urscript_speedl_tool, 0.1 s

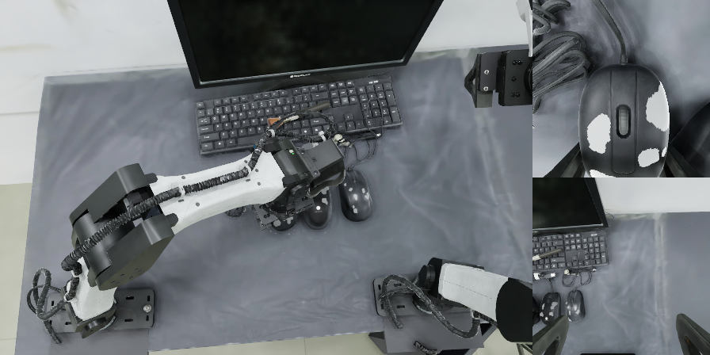R 338 512 313, -2 87 49, 100 -1 6, 94. L 27 801 192, 0 100 -1, 91 1 42, 62. Camera 821, 0 95 31, 100 0 0

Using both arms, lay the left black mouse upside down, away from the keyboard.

speedl(in_tool([-0.016, -0.074, 0.003, 0.40, -0.07, 0.13]), a=5) # right
rq_move(0) # right
speedl(in_tool([0.003, -0.001, -0.109, -0.26, 0.01, 0.00]), a=5) # left
rq_move(125) # left
